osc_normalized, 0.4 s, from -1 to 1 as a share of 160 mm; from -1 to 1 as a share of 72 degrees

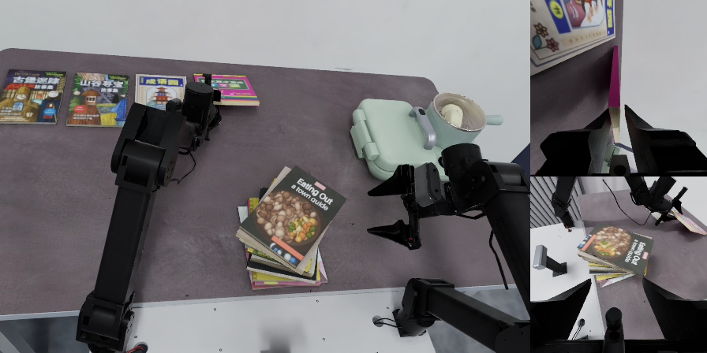R 157 -190 204, 25 71 -66, 95 -31 2, 87. L 596 77 86, 87 -37 -33, 36 0 93, 21. Camera -251 201 839, 60 -23 -77, -14 -97 18

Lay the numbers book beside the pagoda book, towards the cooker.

[-0.109, 0.204, -0.171, 0.100, -0.052, -0.170, -1.00, 0.019, -0.003, -0.126, -0.004, 0.128, 0.001, -1.00]
